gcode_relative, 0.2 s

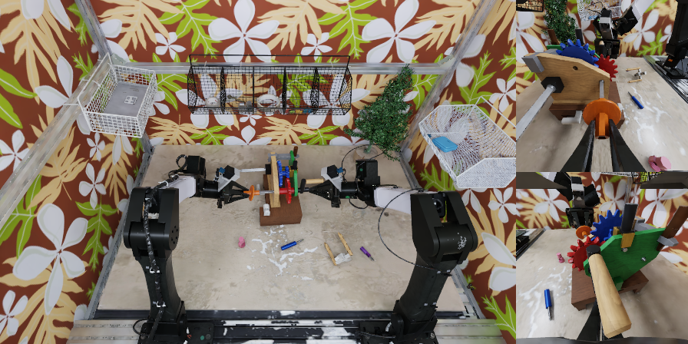R 413 -107 134, 21 94 -28, 98 -21 1, 0. L 399 123 139, 7 -96 -26, -100 -7 -1, 16. Camera -125 85 874, 64 -1 -77, -1 -100 0

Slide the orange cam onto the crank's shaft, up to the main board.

T2 G91 G1 X0.0 Y-5.3 Z-0.2 A0.0 B0.0 C0.0 S0.0
